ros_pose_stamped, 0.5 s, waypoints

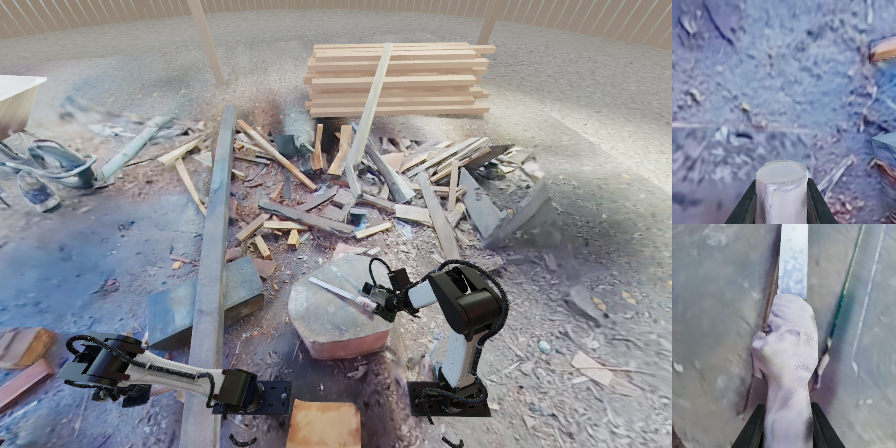R 285 -107 232, 21 46 -86, 90 -44 -2, 29. L 28 717 110, -12 40 -91, 96 27 0, 29. Camera -107 22 1157, 66 2 -75, 1 -100 -2
right_pose: {position: {x: 0.2846, y: -0.1071, z: 0.2319}, orientation: {x: -0.820, y: -0.509, z: -0.219, w: 0.146}}
right_gripper: {position: 0.0295}
left_pose: {position: {x: 0.0276, y: 0.7169, z: 0.1103}, orientation: {x: -0.591, y: -0.778, z: -0.127, w: 0.171}}
left_gripper: {position: 0.0290}

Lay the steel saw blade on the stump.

right_pose: {position: {x: 0.2802, y: -0.1081, z: 0.2295}, orientation: {x: -0.822, y: -0.508, z: -0.210, w: 0.150}}
right_gripper: {position: 0.0000}
left_pose: {position: {x: 0.0278, y: 0.7170, z: 0.1104}, orientation: {x: -0.592, y: -0.778, z: -0.124, w: 0.170}}
left_gripper: {position: 0.0000}
